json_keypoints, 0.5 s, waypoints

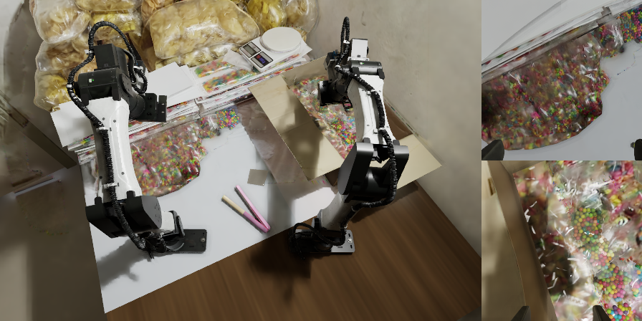R 398 -249 227, 48 8 -87, 13 -99 -1, 45. L 274 276 306, 46 0 -89, 0 -100 -1, 94. Camera -198 8 896, 48 2 -88, 1 -100 -1
{"right": {"points": [340.4, -258.1, 331.3, 394.1, -216.7, 227.1, 402.8, -281.1, 226.3]}, "left": {"points": [219.3, 275.2, 412.9, 273.7, 218.6, 305.7, 274.2, 332.6, 306.4]}}

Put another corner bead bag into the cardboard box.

{"right": {"points": [326.5, -69.7, 322.8, 380.6, -21.4, 221.8, 396.5, -84.8, 221.1]}, "left": {"points": [219.2, 275.2, 413.0, 273.6, 218.6, 305.8, 274.2, 332.6, 306.5]}}
